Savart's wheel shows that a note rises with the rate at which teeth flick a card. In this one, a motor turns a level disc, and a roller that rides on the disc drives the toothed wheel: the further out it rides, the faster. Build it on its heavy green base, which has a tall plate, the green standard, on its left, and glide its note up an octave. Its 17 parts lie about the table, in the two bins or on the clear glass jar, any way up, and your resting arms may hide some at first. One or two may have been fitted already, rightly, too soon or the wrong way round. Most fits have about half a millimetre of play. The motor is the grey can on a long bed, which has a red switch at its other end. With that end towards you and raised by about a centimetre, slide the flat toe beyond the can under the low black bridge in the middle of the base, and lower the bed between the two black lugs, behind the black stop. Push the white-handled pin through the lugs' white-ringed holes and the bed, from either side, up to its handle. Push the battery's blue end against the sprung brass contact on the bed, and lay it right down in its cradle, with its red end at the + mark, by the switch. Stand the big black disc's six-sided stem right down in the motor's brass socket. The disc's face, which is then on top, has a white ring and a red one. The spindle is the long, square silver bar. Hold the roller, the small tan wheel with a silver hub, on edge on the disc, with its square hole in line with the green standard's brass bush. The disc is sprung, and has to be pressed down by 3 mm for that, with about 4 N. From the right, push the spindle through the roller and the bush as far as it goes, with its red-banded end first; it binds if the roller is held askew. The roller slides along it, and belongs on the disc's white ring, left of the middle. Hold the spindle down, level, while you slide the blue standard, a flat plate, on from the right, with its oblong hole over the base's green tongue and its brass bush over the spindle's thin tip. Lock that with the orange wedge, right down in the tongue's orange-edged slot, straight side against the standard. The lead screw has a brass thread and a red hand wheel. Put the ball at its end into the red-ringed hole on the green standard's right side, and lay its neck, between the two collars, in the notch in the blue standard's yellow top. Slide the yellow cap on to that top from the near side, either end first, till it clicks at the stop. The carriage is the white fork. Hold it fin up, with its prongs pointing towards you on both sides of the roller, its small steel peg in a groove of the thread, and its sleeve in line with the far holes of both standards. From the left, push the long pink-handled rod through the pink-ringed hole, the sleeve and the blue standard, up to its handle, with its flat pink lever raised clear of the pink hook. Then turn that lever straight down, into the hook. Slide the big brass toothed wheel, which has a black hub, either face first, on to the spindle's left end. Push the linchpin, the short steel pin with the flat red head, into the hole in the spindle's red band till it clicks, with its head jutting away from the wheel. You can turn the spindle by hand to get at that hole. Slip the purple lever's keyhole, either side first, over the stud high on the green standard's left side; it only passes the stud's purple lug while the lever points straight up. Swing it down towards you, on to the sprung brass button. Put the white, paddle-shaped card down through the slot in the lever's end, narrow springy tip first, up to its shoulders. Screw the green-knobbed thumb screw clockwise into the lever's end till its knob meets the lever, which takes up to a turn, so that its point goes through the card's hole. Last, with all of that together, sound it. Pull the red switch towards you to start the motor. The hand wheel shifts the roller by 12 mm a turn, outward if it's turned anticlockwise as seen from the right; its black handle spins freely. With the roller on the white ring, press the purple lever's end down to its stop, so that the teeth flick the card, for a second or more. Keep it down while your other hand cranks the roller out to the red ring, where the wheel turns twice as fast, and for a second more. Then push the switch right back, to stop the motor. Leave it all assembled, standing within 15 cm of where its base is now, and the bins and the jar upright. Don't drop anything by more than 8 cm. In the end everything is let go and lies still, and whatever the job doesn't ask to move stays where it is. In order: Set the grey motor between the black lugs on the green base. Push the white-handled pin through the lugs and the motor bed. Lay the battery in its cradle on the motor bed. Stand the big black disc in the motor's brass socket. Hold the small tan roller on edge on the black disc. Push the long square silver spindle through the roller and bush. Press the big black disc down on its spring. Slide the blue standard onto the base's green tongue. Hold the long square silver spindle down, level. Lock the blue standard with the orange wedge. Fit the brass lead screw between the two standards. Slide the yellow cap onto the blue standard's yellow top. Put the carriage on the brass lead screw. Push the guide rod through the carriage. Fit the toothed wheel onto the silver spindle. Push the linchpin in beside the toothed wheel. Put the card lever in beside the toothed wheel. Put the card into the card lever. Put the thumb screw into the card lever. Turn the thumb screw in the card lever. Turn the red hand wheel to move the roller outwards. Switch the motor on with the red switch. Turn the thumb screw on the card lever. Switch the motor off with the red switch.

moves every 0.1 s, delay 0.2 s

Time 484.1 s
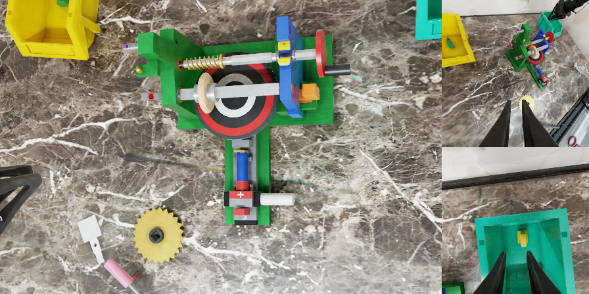C571 R520653324506590543599500486033 L398626254551572548583474451018

R512501499500504496500
R510501499500503497500
R507499499500502498500
R504498500
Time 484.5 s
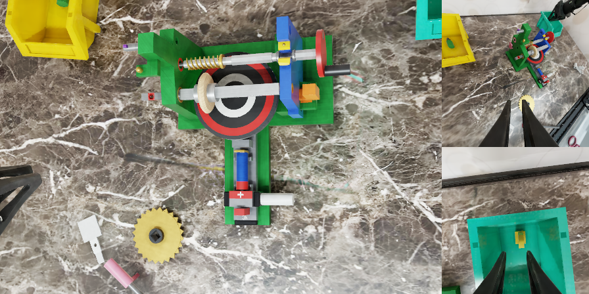C571 R521654324508590542599499484033 L398626254551572548583474451018

R501498500
R499498500
R499498500
R499497500
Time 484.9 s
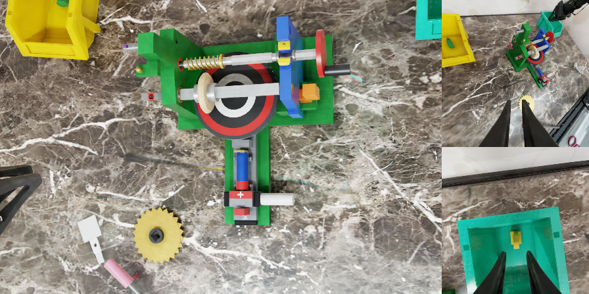C571 R523655324510590542598497482033 L398626254551572548583474451018

R499496500
R499497500
R499496500
R499497500
R499497500
R499497500
R499497500
R499497500
R499497500
R499497500
R500499503502496500500
R502502505503492500500
R502505508503493499500
R502505511503494499500
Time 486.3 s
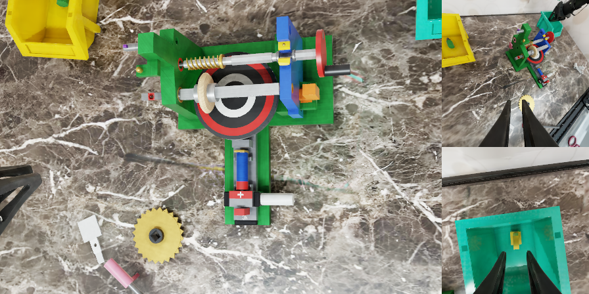C571 R523656324510590542599497484033 L398626254551572548583474451018

R501504512504496500500
R499505510503497500500
R499510509
R500514507
